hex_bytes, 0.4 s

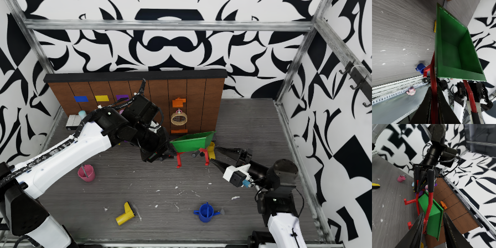R 102 575 347, -89 -6 44, 33 -76 56, 38. L -34 621 378, 63 77 5, 73 -61 31, 12. Camera 870, 1 78 63, 100 -2 0

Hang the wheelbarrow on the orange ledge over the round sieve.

8008008008008008009888007FB8027FE80380AFFF
